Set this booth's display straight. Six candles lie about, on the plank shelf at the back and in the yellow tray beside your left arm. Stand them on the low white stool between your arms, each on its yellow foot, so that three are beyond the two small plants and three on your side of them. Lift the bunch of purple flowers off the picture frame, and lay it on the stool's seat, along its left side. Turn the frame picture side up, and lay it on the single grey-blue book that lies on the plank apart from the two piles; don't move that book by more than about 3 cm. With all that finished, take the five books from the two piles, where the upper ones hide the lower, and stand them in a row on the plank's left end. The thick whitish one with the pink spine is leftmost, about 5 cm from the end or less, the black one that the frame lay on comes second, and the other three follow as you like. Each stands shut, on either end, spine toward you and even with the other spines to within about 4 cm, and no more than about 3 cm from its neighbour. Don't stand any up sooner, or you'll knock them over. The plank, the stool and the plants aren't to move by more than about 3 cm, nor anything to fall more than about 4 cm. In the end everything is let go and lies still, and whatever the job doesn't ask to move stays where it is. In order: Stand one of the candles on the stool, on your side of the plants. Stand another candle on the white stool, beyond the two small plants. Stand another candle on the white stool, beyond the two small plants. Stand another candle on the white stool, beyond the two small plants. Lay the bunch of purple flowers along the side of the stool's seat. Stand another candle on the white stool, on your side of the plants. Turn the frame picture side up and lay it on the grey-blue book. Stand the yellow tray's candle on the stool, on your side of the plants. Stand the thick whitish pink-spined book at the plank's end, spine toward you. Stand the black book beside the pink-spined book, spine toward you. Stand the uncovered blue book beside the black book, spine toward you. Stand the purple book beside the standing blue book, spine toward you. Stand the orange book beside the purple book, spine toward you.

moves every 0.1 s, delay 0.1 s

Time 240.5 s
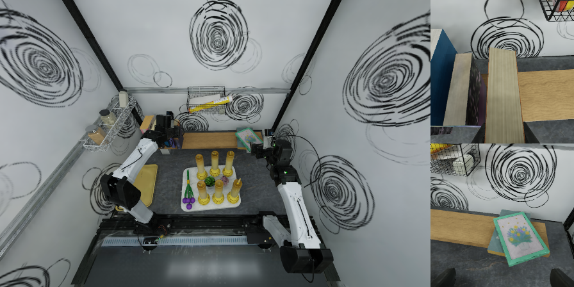C551 R556637364483534592598501518090 L436650398501560580600499500028

L497503501
L497499500
L497499500
L498499500
hold
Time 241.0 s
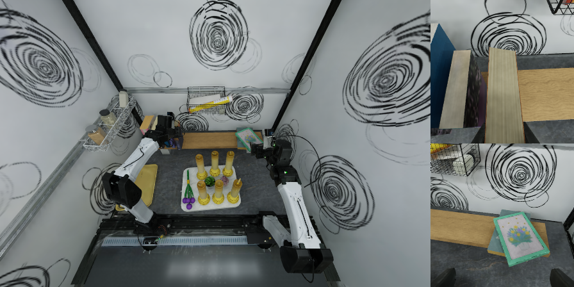C551 R556637364483534592598501518090 L435652398500561579600500500028

hold
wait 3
L499502506501501500490
L498504513502502500490
L496507518
L496509521503502500490
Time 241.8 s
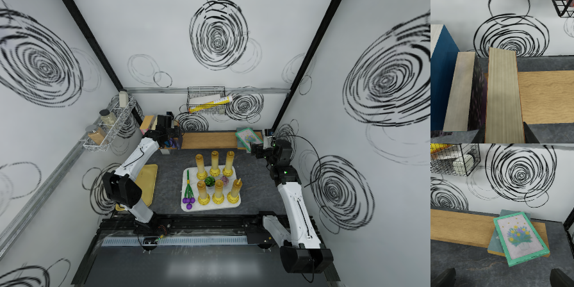C551 R556637364483534592598501518090 L433653400498561579600500502028

L500510515502503499490
L504509509503503499490
L506509504502504499490
L506513501501504500490
L506510500500504500490
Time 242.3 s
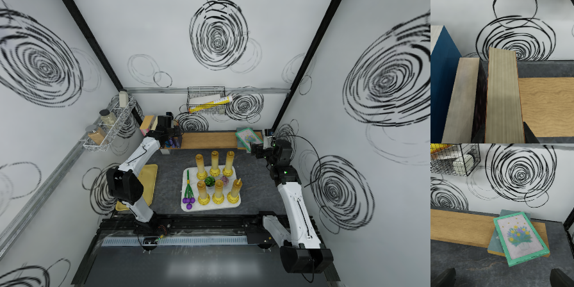C551 R556637364483534592598501518090 L431657404497559580600499504028

L506506500501504500490
L505505498500504500514
L505505498499504500510
L505506497498503500507
L504511493496504501500
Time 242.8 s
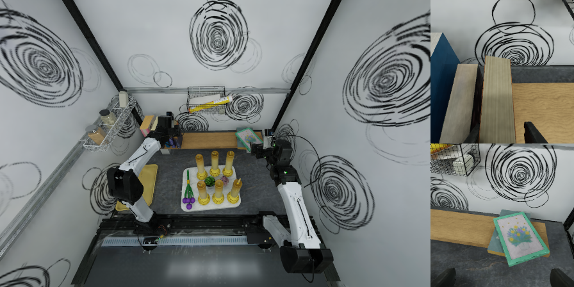C551 R556637364483534592598501518090 L432656406498556583600498503038

L504513492495503501500
L503512493495503501500
L502508494496502501500
L501502488497501500500
L500497482
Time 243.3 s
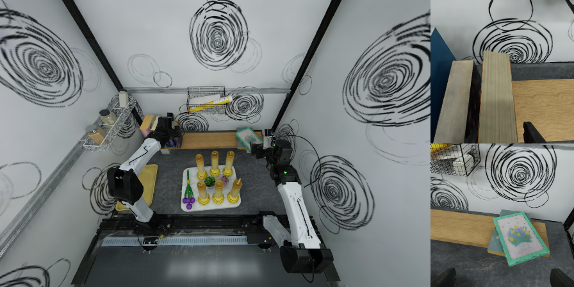C551 R556637364483534592598501518090 L433658405499557582600499501037

L501490474
L501484470
L499481461499500500500
L498480454500501500500
L490482441505509499526
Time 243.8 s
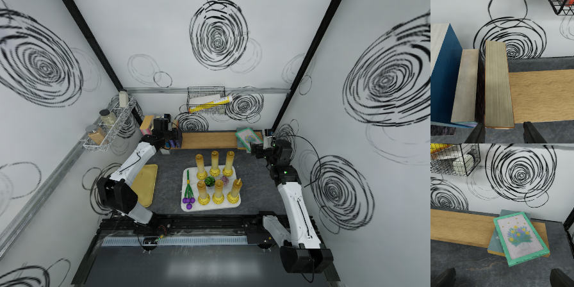C551 R556637364483534592598501518090 L432651394502557582600499499037

L484482431510516499526
L477485433515517499540
L472479445521514499527
L476483465519509500514
L481488478516505501500
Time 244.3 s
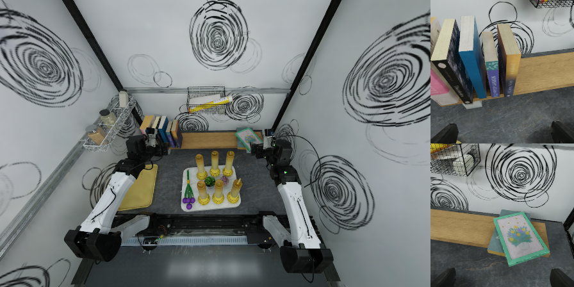C551 R556637364483534592598501518090 L421645366512544589599498487089

L492492494510504501500
L499495501506503501500
L502496506503502500500
L501497506
L501499506
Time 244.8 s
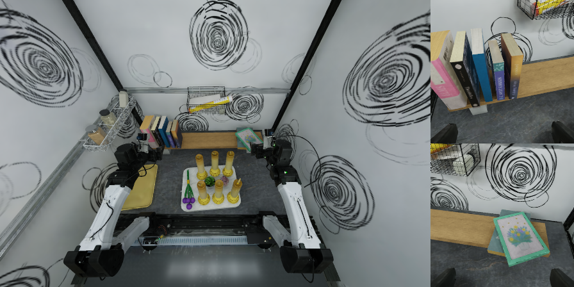C551 R556637364483534592598501518090 L417643361515535592599500484089

L500499506
L500500505
L500500504
hold
hold
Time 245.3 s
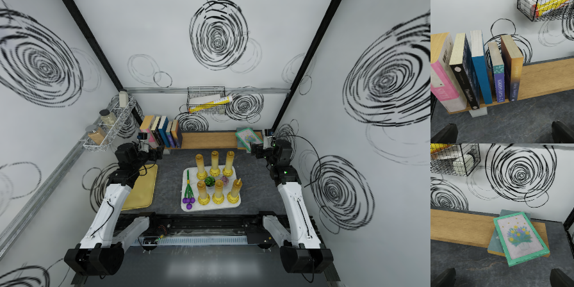C551 R556637364483534592598501518090 L418643362515534593599500484089

hold
hold
hold
hold
hold
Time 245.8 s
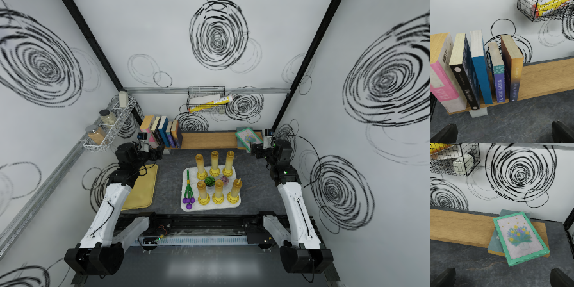C551 R556637364483534592598501518090 L418643362515534593599500484089

hold
hold
hold
hold
hold
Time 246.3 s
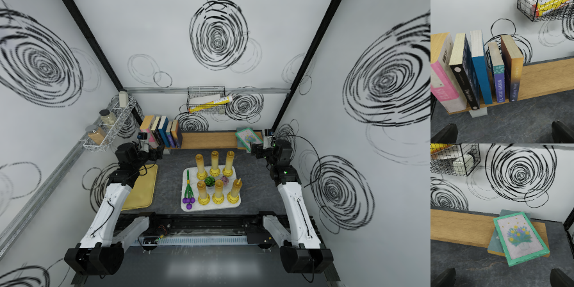C551 R556637364483534592598501518090 L418643362515534593599500484089

hold
hold
hold
hold
hold
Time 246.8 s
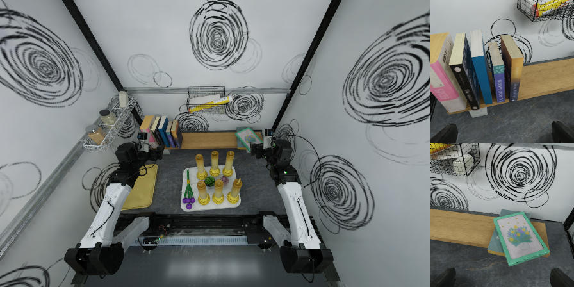C551 R556637364483534592598501518090 L418643362515534593599500484089

done
